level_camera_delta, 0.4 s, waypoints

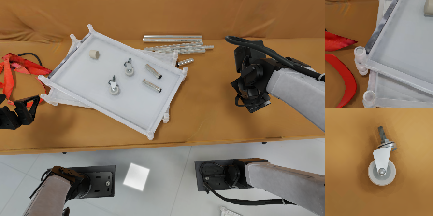R 325 478 235, 51 84 20, 40 -2 -92, 74. L -390 400 178, 6 54 84, 100 -1 -6, 92. Camera 567, 3 93 36, 100 -4 0

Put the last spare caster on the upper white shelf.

R555582517501500499501 L500500500500500500501
